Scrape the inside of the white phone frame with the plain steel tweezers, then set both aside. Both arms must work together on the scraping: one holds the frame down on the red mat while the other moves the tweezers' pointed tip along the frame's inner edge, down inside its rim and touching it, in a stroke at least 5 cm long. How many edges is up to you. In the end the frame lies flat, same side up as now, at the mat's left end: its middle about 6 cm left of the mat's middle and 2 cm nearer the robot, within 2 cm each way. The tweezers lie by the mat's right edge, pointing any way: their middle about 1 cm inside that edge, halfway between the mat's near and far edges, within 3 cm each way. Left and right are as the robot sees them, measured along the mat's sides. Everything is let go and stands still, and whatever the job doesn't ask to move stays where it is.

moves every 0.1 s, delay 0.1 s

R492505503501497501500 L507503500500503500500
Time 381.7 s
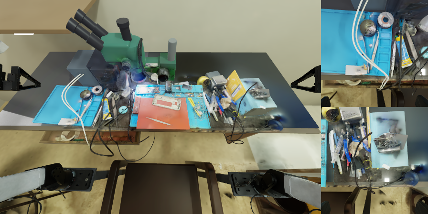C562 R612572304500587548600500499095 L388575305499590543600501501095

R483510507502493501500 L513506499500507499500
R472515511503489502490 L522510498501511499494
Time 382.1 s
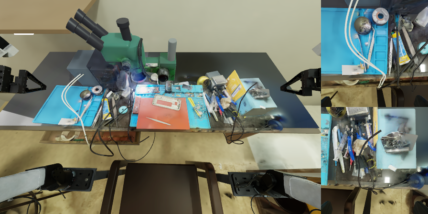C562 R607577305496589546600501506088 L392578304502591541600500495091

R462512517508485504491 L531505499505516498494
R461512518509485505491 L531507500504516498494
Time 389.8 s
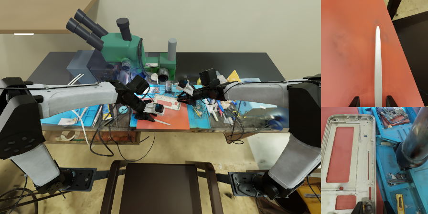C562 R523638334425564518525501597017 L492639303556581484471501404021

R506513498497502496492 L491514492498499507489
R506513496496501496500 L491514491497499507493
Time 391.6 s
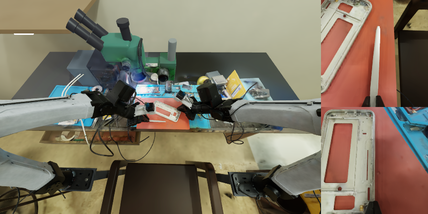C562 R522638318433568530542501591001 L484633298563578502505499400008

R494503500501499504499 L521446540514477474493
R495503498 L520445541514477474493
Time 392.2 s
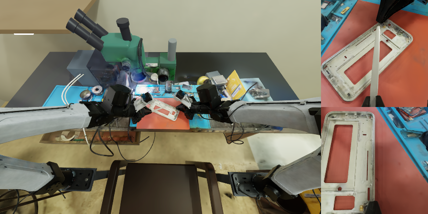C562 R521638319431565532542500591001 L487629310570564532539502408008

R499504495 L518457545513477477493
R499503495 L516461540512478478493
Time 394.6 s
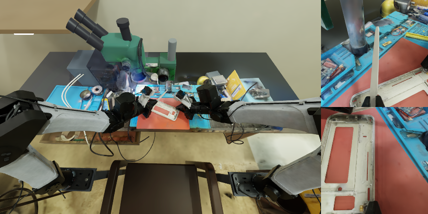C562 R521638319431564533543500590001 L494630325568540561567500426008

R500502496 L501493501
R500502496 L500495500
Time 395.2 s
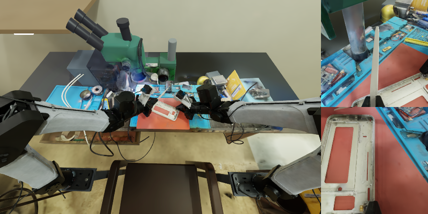C562 R521638319431564533543500590001 L494627325569538562567500426008

R500502496 L500503499
R500502496 L500504498
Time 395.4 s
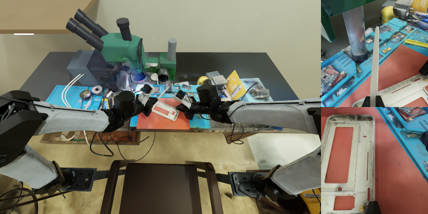C562 R521638319431564533543500590001 L494627325569538562567500426008

R500502497 L500503499
R500502497 L499502500
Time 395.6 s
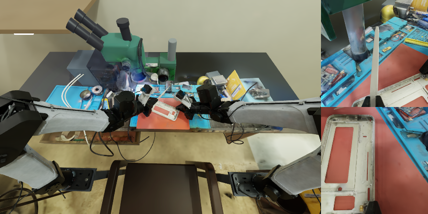C562 R521638319431564533543500590001 L494627325569538562567500426008

R500502497
R500502497
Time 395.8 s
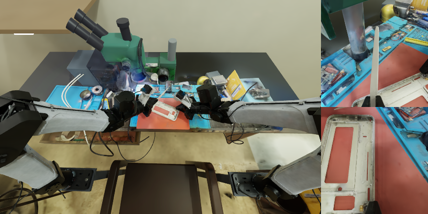C562 R521638319431564533543500590001 L494628325568539562567500426008

R500502497
R500502499499499500515
R499503500499500500515
R499504500499501500511
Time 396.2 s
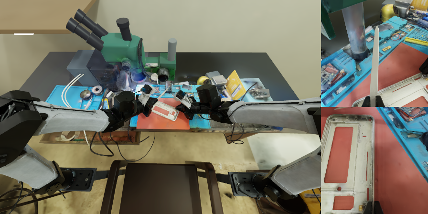C562 R521638319431564533542500591009 L494628325568539562567500426008

R499505501
R499505500
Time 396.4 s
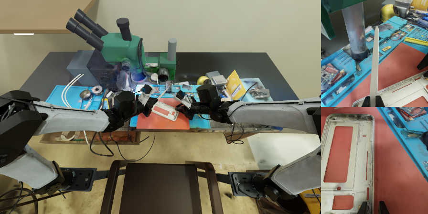C562 R521638319431564532542500591015 L494628325568539562567500426008

R499505500
R499505500
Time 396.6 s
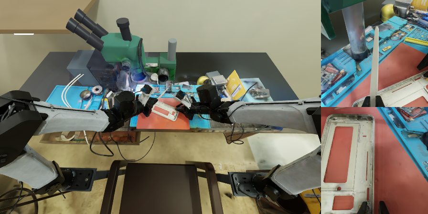C562 R521638319430564532542500591015 L494628325568539562567500426008

R500506501
R500506501498501500485
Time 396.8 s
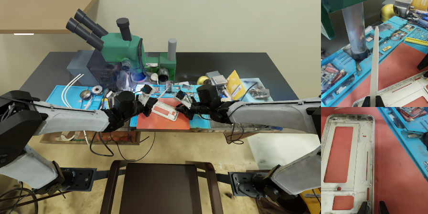C562 R521638319430564533542500591015 L494628325568539562567500426008

R499505501498501500485
R501506502499502499495
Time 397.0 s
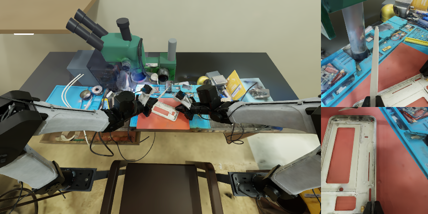C562 R520638319429563531541501591003 L494628325568539562567500426008

R502505503
R502506503499502498500
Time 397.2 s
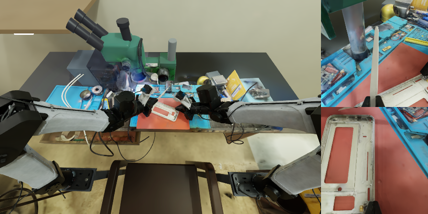C562 R520638319429564531541501591002 L494628325568539562567500426008

R502506503499502498500
R502505503
R502506503499503498499
R502505503
R502504503499503499499
R502504503
R502504503
R502504503
R502504503
R502504503
R502504503499502498499
R502504503499502498499
R502504503
R502504503499503499499
R502504503499503499499
R502504503499503499499
R502504503499502498499
R502504503499503498499
R502504503499503499499 L500509497499497499493
R502504503 L499518494497494498493
R502504503499502499499 L497523495497494498493
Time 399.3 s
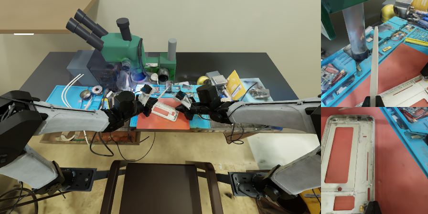C562 R520638319429564531541501591002 L494627325568538562568499426008

R502504503499502498499 L496528496497495500493
R502504503499502498499 L495523500498496500493
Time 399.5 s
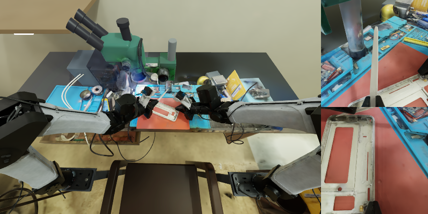C562 R520638319429564531541501591002 L495630323568538563569498427008

R502504503499503499499 L496515502499497500493
R502504503499503499499 L497510502
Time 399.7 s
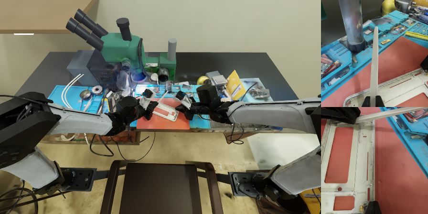C562 R520638319429564531541501591002 L495632323567539563569498428008

R502504503499503499499 L497510501
R502504503499503499499 L496511500
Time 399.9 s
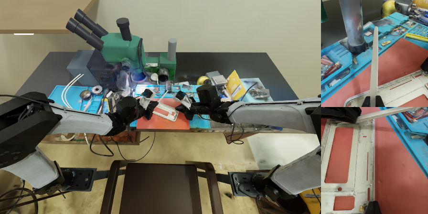C562 R520638319429564531541501591002 L495632323567537564569498428008

R502504503499503499499 L496512500498498501493
R502504503499503499499 L496512500498498501493
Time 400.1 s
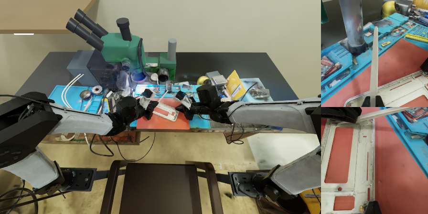C562 R520638319429564531541501591002 L495632324567537564570498428008

R502504503499503499499 L496512500
R502504503499503498499 L496510499
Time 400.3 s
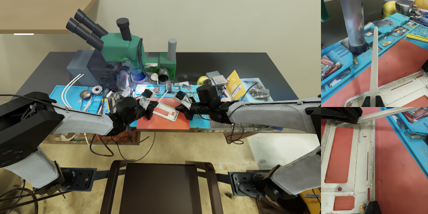C562 R520638319429564531541501591001 L495632324567537564570497429008

R502504503499503499499 L497510499498499502493
R502504503499503499499 L495506495498499502493
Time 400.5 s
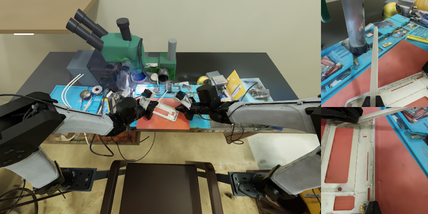C562 R520638319429564531541501591001 L495632324567536565570497429008

R502504503499503498499 L493502492499499501493
R502504503499503498499 L492503488
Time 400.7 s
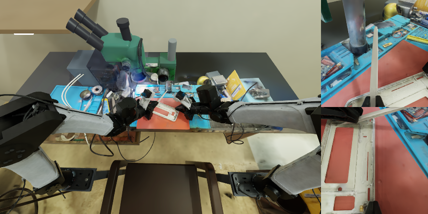C562 R520638319429564531541501591001 L494632324567535565571497429008

R502504503499503499499 L491503486
R502504503499503499499 L492503483498500503493
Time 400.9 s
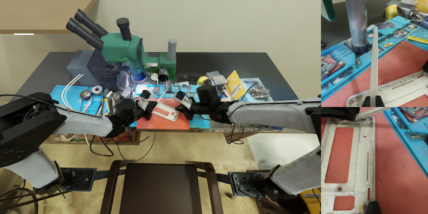C562 R520638319429564531541501591002 L493632323567534566571497430008

R502504503499503499499 L494503480498501503493
R502504503499503498499 L504505483497501504493
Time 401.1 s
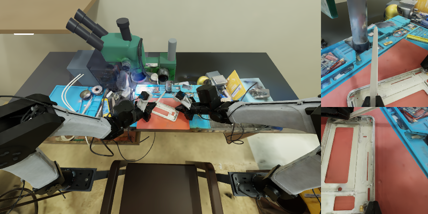C562 R520638318429563531540501591002 L492632321566533567572497431008

R502504503499503498499 L513506486496501504493
R503504504499504498499 L518506487496502504493
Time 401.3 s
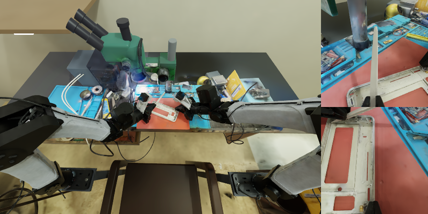C562 R520638318429563530540501592002 L492632320565534569573498432008

R503504504499503499499 L523506485496503503493
R503504504499504499499 L523506485496503502493
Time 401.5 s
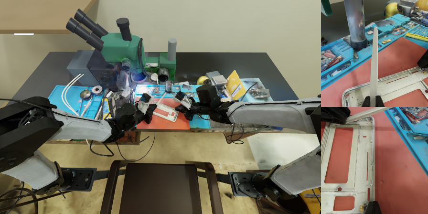C562 R520638318429563530539501592002 L494632319564535569574499432008

R503504505499504499499 L523506485496503502493
R503504505499504498499 L522506486496503502493
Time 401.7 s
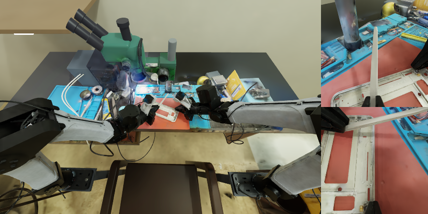C562 R520638318428563530539501592002 L497632318564535569574499432008

R503504505499504498499 L522506486497503502493
R504504505499504498499 L522506486497503502493
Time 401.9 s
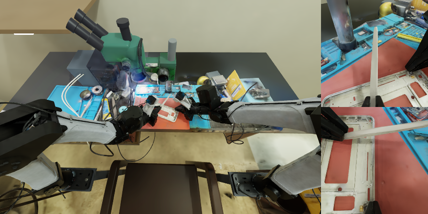C562 R519638318428563530539501592001 L499632316564535568574499432008

R504504505499504498499 L523505486497503502493
R504504505499504498499 L523506486497503502493
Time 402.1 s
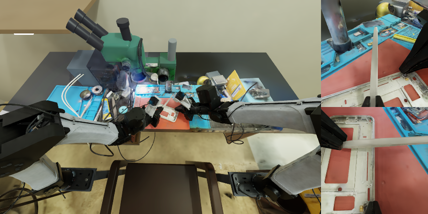C562 R519638318428563529539501592001 L502632315564535569574499432008

R504504506499504498499 L523506486497503502493
R504504506499504498499 L519506489497503502493
